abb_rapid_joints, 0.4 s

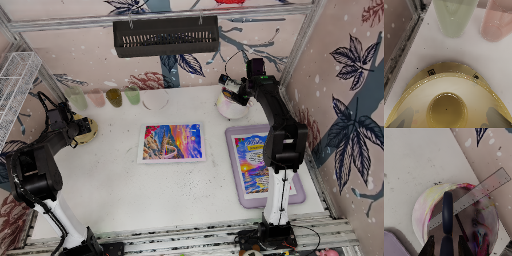R joints 0 124 116 -47 -15 -59, 558 -273 158, 55 24 -80, 77 -52 37, 25. L joints 15 116 76 -4 1 0, 520 438 66, 69 18 -71, 25 -97 1, 80. Camera -93 -41 903, 55 -4 -83, -8 -100 -1
T_ROB_R: MoveAbsJ [-0.3,124.2,116.2,-46.7,-14.7,-58.8], vmax, fine, tool0;
T_ROB_R: g_MoveTo 24.7;
T_ROB_L: MoveAbsJ [15.0,116.2,75.8,-3.5,1.0,-0.4], vmax, fine, tool0;
T_ROB_L: g_MoveTo 80.4;

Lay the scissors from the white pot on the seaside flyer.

T_ROB_R: MoveAbsJ [0.8,125.6,117.2,-45.0,-13.2,-57.7], vmax, fine, tool0;
T_ROB_R: g_MoveTo 24.2;
T_ROB_L: MoveAbsJ [15.0,116.3,75.6,-2.9,1.0,-0.4], vmax, fine, tool0;
T_ROB_L: g_MoveTo 59.5;
